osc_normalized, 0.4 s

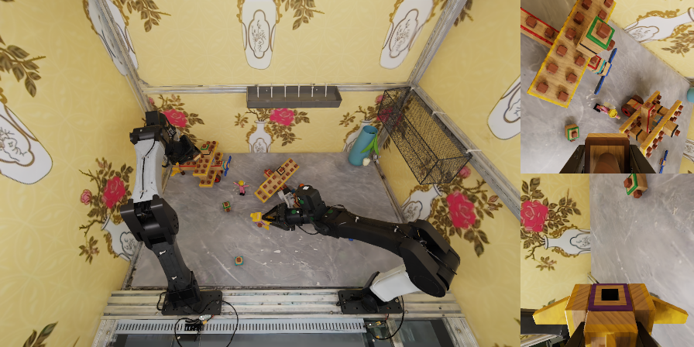R 239 41 175, 15 88 -46, 3 -47 -88, 30. L 460 322 294, 52 -37 -77, 27 -78 56, 31. Camera -141 58 882, 65 1 -76, 0 -100 -2

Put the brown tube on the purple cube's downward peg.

[-0.006, -0.001, 0.057, 0.145, -0.137, -0.044, 1.00, -0.138, -0.251, 0.134, -0.274, 0.059, -0.056, 1.00]
